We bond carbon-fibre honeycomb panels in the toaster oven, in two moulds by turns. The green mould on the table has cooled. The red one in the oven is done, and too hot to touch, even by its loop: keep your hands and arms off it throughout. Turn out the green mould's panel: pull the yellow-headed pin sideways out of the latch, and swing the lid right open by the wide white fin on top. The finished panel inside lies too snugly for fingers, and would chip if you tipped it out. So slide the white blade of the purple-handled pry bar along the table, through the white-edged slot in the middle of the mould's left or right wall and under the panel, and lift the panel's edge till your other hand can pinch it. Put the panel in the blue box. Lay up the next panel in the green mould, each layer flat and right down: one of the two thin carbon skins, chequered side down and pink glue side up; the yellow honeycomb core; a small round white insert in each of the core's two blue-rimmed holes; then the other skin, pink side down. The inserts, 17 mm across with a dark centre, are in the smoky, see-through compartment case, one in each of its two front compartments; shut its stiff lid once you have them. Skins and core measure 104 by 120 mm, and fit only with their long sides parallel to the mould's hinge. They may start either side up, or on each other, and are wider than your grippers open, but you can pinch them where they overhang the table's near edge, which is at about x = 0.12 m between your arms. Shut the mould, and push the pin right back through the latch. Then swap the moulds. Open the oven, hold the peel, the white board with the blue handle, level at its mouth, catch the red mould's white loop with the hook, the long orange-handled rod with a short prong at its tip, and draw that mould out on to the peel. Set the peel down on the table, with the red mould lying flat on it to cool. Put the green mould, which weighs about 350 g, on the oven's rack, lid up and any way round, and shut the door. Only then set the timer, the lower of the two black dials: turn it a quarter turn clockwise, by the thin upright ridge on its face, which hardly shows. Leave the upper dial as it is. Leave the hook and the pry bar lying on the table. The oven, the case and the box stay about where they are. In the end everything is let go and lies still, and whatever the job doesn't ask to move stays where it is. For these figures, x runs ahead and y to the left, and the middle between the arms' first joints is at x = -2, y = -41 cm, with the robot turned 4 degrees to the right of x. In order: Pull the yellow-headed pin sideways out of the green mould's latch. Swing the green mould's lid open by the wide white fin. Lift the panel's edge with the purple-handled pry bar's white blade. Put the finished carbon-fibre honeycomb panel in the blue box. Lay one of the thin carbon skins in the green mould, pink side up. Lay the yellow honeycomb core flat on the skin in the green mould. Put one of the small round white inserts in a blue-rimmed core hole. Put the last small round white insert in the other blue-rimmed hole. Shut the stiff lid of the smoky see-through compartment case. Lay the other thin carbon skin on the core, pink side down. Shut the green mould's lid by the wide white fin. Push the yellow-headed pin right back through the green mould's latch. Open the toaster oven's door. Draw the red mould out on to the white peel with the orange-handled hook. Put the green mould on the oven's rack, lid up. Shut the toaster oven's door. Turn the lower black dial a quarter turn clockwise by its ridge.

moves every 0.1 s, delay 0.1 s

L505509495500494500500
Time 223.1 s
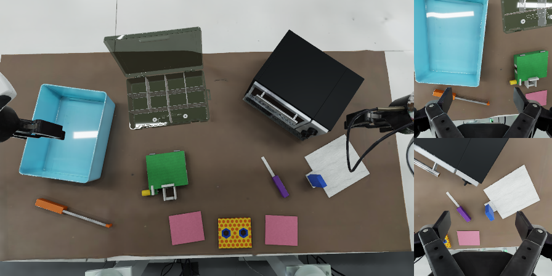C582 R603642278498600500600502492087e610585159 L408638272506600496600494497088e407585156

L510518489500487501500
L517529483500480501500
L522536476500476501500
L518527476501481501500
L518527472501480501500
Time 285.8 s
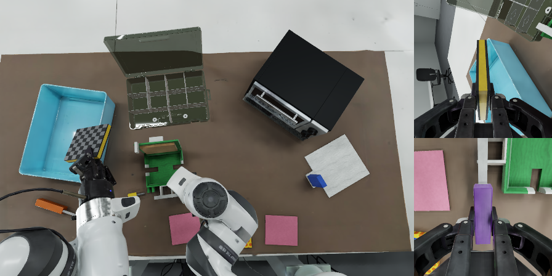C582 R490701229485599494488504599023e589591168 L424657267461554575534584457019e406585116

R470508469500501498490 L473502537492507510490
R468511469500501498490 L472503538491508511490
R463513467500502498490 L469505541490509512490
R465513472 L473504536492507510490
R462514472499501499490 L471507537492507510490
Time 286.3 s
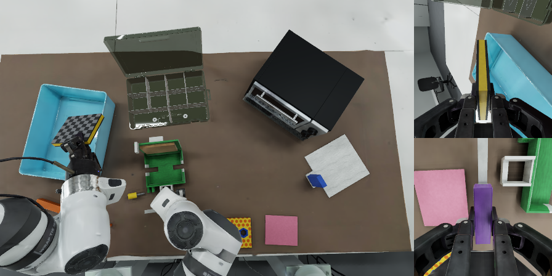C582 R483702219489599497489502599023e586591167 L415660276461559571522581446019e406583126

R460514473499501499490 L471509538492508511490
R456516471499502499490 L467511540491509512490
R461514475 L471508535493507510490
R460515473499502500490 L469510535492507510490
R460515473500502500490 L468511536492508511490
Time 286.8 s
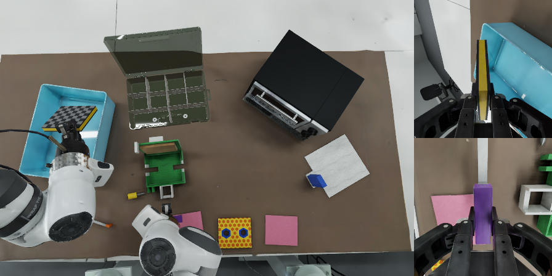C582 R471705207492600499489500599023e579594168 L405667287460563567508575435019e407583139

R458516470500502499490 L465512538491509512490
R463514474 L469509533493507509490
R462514472500502499490 L473511529494506508490
R461513472 L477513525495505507490
R459514469501503499490 L479516522495505507490
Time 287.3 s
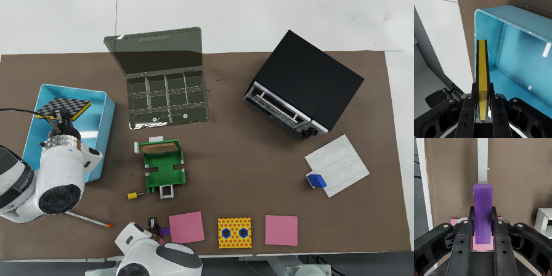C582 R461707197494600502490498600023e573598168 L396673295459565564496568427019e407584151

R464513473 L482511519496504506490
R468516476 L485520515498504504490
R471519480500502500490 L489528512500503503490
R478524488 L491537509
R484527492 L492543508
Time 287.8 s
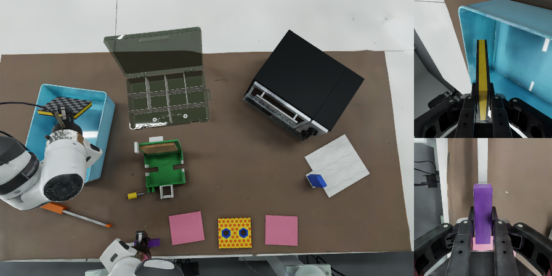C582 R453709189495600504491495600023e567601168 L393682298459566563490565425019e407586158

R488530496 L493543508
R489530498 L493541509
R488525498498502502490 L492530510
R487521496498501503490 L492521510
R487515495499501503490 L492510510
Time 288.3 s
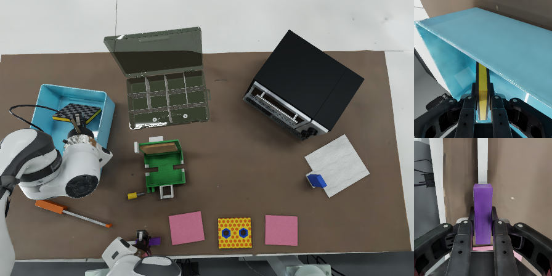C582 R453717188497600504492496600023e564604169 L393700298459567562490565424019e407589167

R487511495499501503490 L492502510
R488509495499501502521 L492498508
R488509495499501502521 L492497507
R488509495499501502521 L492497507
R489509496499501502514 L492497507
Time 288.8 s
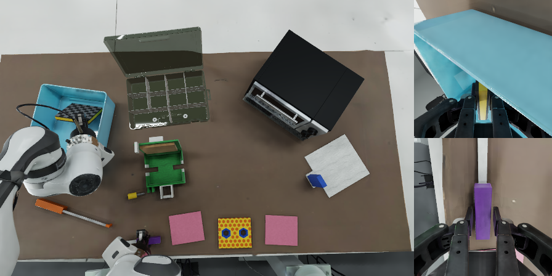C582 R452717188496600504492495600037e563605170 L393702298459566563490565425019e407590170

R492509497 L492497507
R496506499 L493497506
R498502501 L495498505
L498499503
R501497501
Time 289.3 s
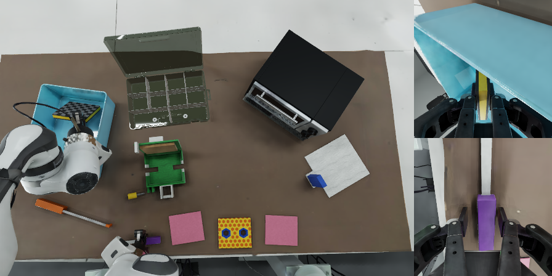C582 R449720187494600503493497600044e561607170 L391701300459565563490566425019e407591171

R502497500
R503498499
R503498499 L501499499500500500540
R503498499 L501499499500500500540
R503498499 L501499499500500500540
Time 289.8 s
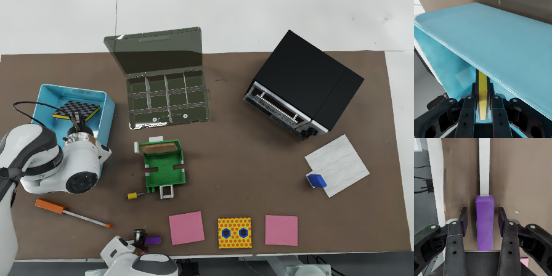C582 R449720187494600503493496600044e561607170 L391701300459565564490566426029e407591171

R503498499 L501499499500500500540
R503499499 L501500498500500500537
R503498499 L501500498500500500524
R503498499 L501500498500500500511
R503499499 L501500498
